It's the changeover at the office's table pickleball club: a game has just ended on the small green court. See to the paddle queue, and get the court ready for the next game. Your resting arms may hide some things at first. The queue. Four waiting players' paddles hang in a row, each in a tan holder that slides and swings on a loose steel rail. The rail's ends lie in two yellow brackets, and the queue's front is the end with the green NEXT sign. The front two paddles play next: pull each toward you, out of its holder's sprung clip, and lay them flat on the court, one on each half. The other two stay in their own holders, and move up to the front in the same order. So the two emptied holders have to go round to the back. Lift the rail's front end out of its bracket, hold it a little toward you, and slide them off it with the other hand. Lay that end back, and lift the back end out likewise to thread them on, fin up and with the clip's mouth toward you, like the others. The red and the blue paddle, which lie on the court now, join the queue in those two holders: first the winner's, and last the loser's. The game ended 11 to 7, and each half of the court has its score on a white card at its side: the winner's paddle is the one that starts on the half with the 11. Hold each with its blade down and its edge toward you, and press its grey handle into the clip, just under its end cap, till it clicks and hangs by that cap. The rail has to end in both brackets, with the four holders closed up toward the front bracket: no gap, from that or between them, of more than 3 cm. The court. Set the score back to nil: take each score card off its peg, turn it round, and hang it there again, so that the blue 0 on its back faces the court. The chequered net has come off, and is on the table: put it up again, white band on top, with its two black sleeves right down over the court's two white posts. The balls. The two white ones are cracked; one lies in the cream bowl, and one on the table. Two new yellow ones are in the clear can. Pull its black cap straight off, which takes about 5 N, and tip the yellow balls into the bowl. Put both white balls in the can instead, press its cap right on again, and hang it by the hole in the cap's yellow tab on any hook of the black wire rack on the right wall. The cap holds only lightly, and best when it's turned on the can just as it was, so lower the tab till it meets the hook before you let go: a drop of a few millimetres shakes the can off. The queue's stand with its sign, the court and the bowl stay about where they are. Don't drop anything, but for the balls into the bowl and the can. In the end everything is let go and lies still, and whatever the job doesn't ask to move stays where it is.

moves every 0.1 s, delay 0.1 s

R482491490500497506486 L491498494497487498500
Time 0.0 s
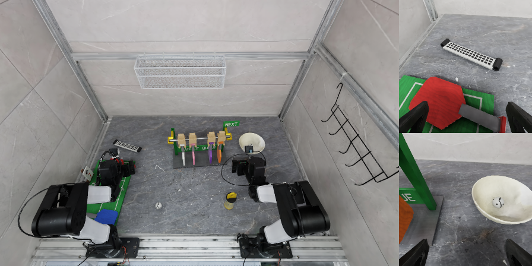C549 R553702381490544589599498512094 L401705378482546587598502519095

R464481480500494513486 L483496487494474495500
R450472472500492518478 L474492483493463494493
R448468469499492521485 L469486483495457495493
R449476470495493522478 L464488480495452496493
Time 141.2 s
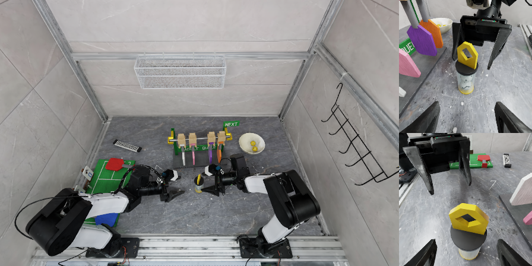C549 R502700347407537503503500600075 L481695341590533528531498405067

R491499503
R491499504
R491498504
R491498504
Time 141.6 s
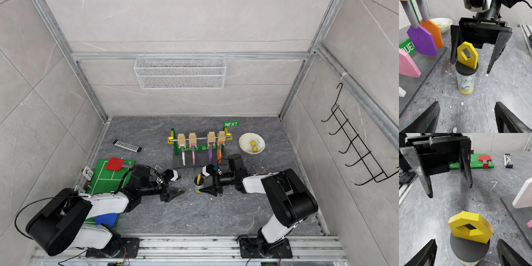C549 R499701346407537503503500600075 L481695341590533528531498405067

R490498504503500501500
R491498504503500501500
R494498503
R496497503503501501500
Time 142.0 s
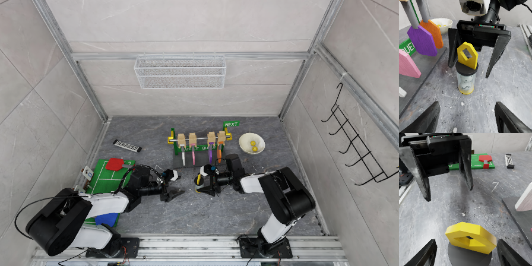C549 R497701347407537502503500600075 L481695341590533528531498405067

R497497503503501501500
R498497502
R498498501
R499499501
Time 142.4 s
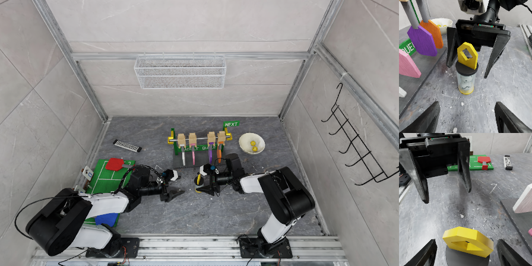C549 R496701347407537504504499600075 L481695341590533528531499405067

hold
hold
hold
R500501498
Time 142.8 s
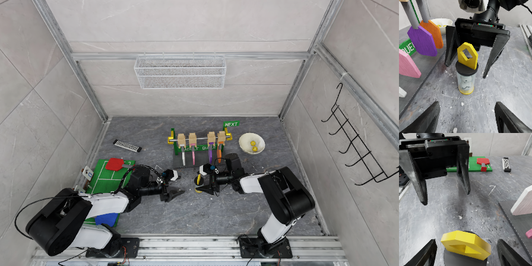C549 R496700348407536505504497600075 L481695341590532528531499405067

R500501498
R500502498
R501502499
R501501499
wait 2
R501501499499500500460
R501501499499500500460
R500500499500500500460
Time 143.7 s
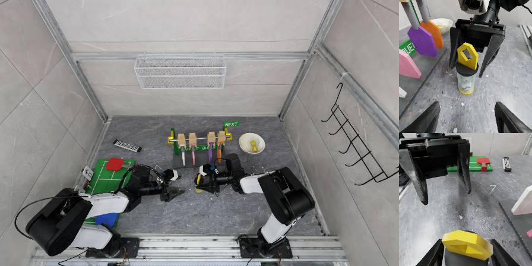C549 R496700348407536504504497600057 L481694341590532529531499405067

R500500500500500500460
R500500500500500500460
R500500500500500500460
R504494500500503500490
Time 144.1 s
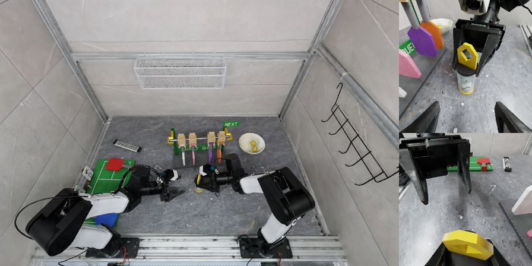C549 R496700348407536504504498600044 L481694341590532529531499405067

R508488500500506500490
R517484504500512500490
R523480510500516500490
R529477518502521501490
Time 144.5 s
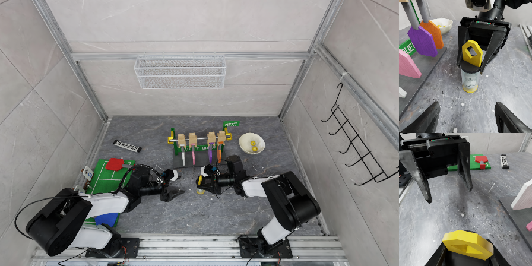C549 R498700346408537507508499600044 L481694341590532529531499405067

R531476522502524501490
R532477522502525501490
R532477524503525501490
R534477525503525501490
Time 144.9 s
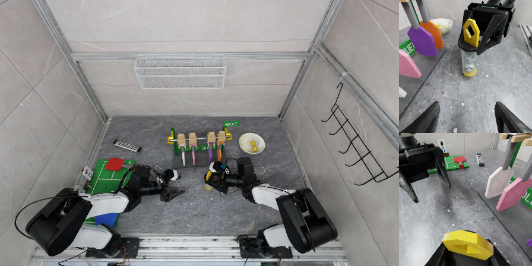C549 R508695350413538530532500595044 L481694341590532529531499405067

R535478524503526501490
R535478523503526501490
R535477523503526501490
R536477524503527501490
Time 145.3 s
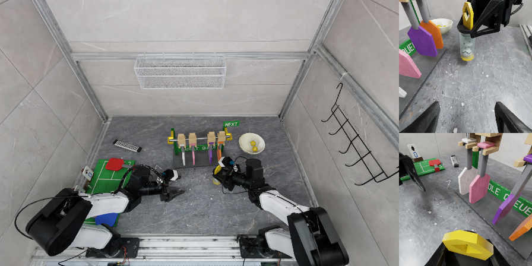C549 R519690356423538551555499584044 L481694341590532529531499405067

R538477524503527501490
R539477523503527501490
R539476522503528501490
R539475522504528501490
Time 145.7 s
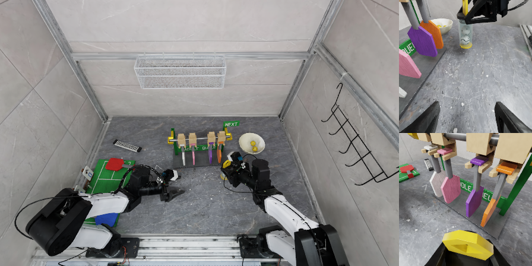C549 R528687360436539566572500570044 L481694341590532529531499405067

R540472522505528501490
R542470523506528500490 L510482510500501502495
R542466523507528500490 L520463521501502504495
R541461524509529500490 L527448529501503506491
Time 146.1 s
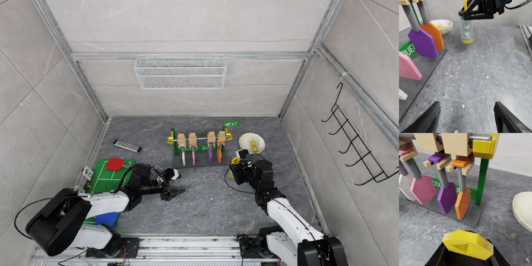C549 R540687364458544579588501547044 L483691343591531528530500405064

R542456524510529500490 L525453528499503509493
R543455523511529500490 L522467524495503513490
R543454522511529501490 L521478522492503515494
R544455521511530500490 L522483523491503516491
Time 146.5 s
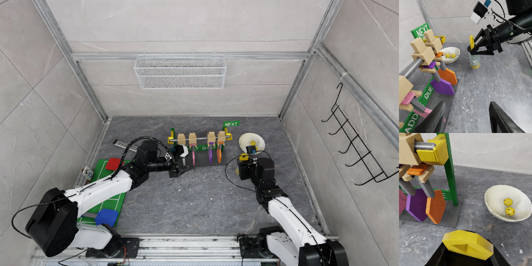C549 R550684368479545587597499524044 L494664355592528527526509404053

R545455519511530500490 L521482523491502516494
R545457518511530500490 L522480524492502516491
R546459517510530500490 L522480524493503516493
R546459516510530500490 L522487525493503516490
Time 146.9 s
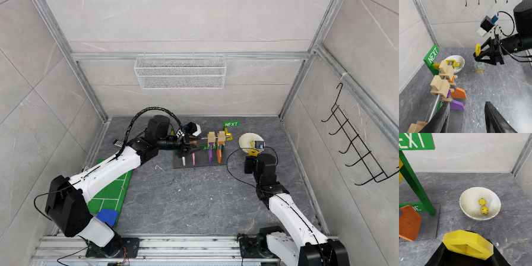C549 R559680371500544590600497502044 L503649364591534525523511403043

R546458515511531500490 L522495525493503516494
R546458513511531499490 L523513526492503517495
R547459511511531499490 L525526526493503517500
R548460510511531499490 L526550528493503518500
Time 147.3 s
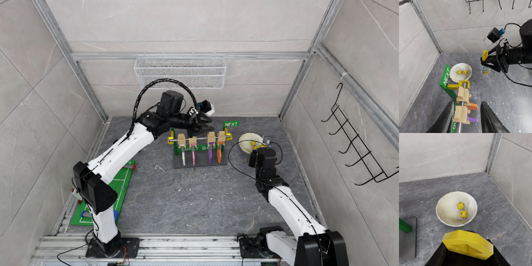C549 R571677375526544586596495474044 L515634377589540523518516403033

R547460508511531499490 L527568530493504518500
R546461507510531499490 L516563519493503515500
R546461506510531498490 L505549508493501512500
R546462504510532498490 L495529497494500509500
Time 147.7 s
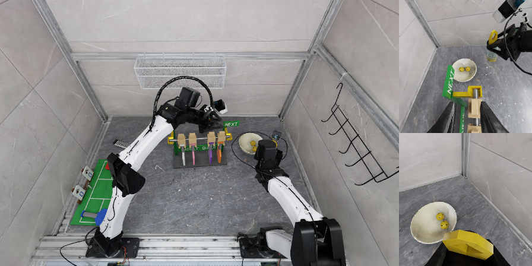C549 R582674377547544577586494450044 L524646387585550519513515402032

R546464503510532498490 L496513496497500505500
R545465501509532497490 L497511497498500504500
R546466500509531497490 L497510498498500503500
R545466498508531497490 L498509498498500503500
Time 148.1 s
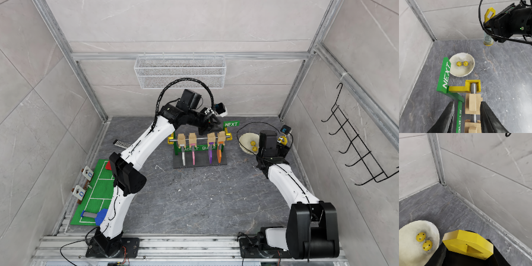C549 R592670379564542564573494432044 L524649386583553518512514402032

R545467497508532497490 L498508498498500503500
R543468497507531496490 L498507499
R543470495507531496490 L499505500
R543473493506528495490 L501503501
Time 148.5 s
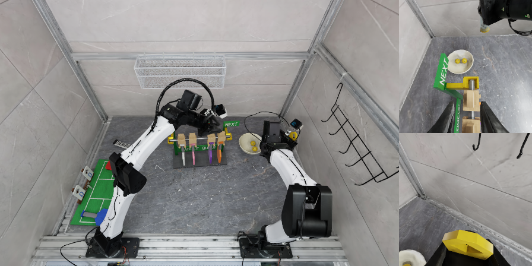C549 R605666382580542544550495414044 L523651385582555517512513402032

R542474491505526495490 L501501501
R541476490504520495490 L501501501
R541477491504516495490 L501501501
R541478491504511494490 L501501501
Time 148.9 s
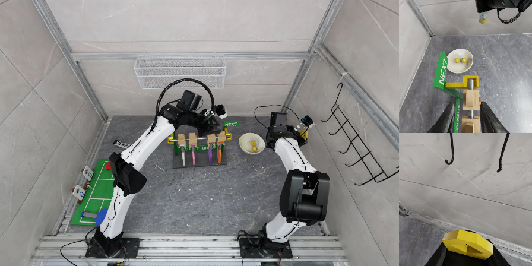C549 R616664382587542528532496405044 L523651385581556517512513402032

R540478495504508494490 L501501501
R528478499504505494490 L501501501
R516479503505502495490 L501501501
R507479506505501495490
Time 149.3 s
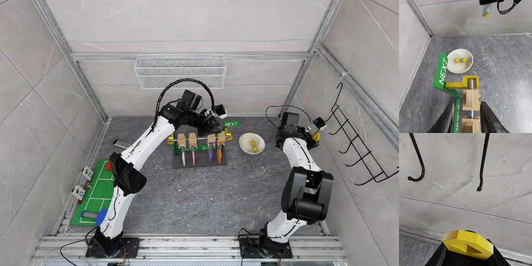C549 R626664379589541520525494403044 L523651385581556517512513402032

R505479505505501496490
R505480504505502496490
R505480504505502496490
R505481503505502496490
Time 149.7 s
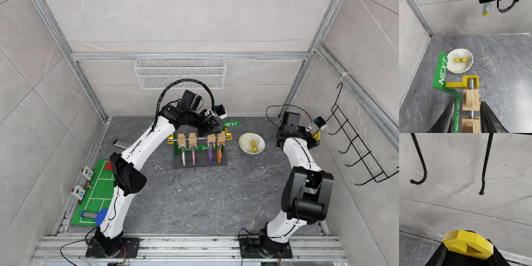C549 R627663380589540522526495403044 L523652385581556517512512401032

R504486501504502496490
R503491498502502497490
R503495497
R502497497
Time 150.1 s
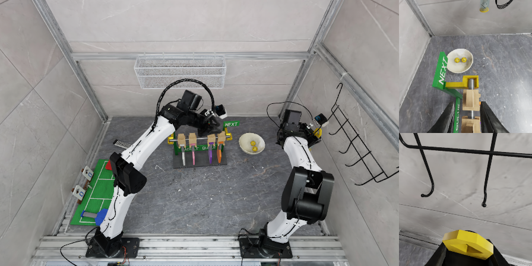C549 R627660381590537523525498403044 L523652385581556517512512401032

R501498497
R501499498
R500499498
hold
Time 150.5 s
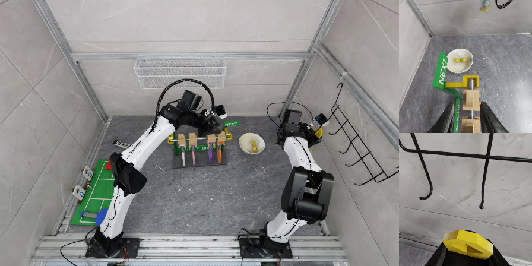C549 R628659381591536522524498403044 L523652385581556517512512401032

hold
R503498497
R505497495499500502490
R507495494
R507494494499498503490
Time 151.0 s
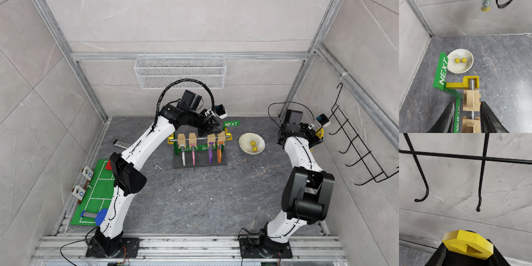C549 R629659380591536520523497403044 L523651386581555517512513402032

R502495497500497502490
R498496499500496502490
R495497501500496502490
R495498502500496503490
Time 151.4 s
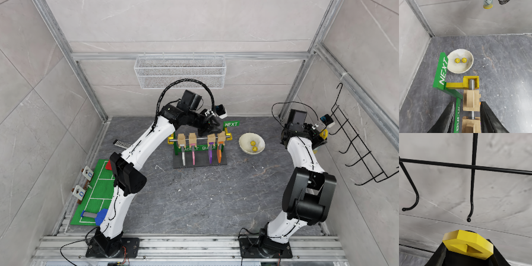C549 R632658378592536518521497402044 L523651386581555517512513402032

R495499502500496503490
R495499502500496503490
R496498502501497502490
R497497502
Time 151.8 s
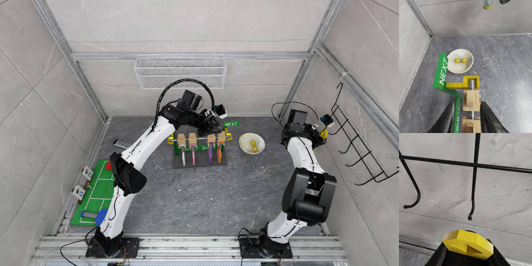C549 R631658378591537520523496403044 L523651386581555517512513402032

R498498502
hold
hold
hold
